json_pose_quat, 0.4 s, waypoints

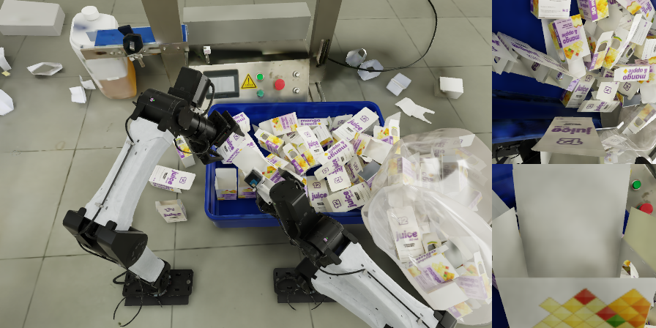R 227 -108 232, 84 20 -50, 49 -65 58, 67. L 293 5 304, 17 -57 -80, 49 -66 57, 81. Camera -87 -17 875, 49 -3 -87, -2 -100 2
{"right": {"position": [0.227, -0.108, 0.232], "rotation": [0.125, 0.768, 0.401, 0.483], "gripper": 0.067}, "left": {"position": [0.293, 0.005, 0.304], "rotation": [0.314, 0.911, 0.269, -0.002], "gripper": 0.081}}

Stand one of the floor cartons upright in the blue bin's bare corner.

{"right": {"position": [0.227, -0.108, 0.233], "gripper": 0.065}, "left": {"position": [0.276, -0.025, 0.273], "rotation": [0.327, 0.905, 0.273, 0.003], "gripper": 0.095}}
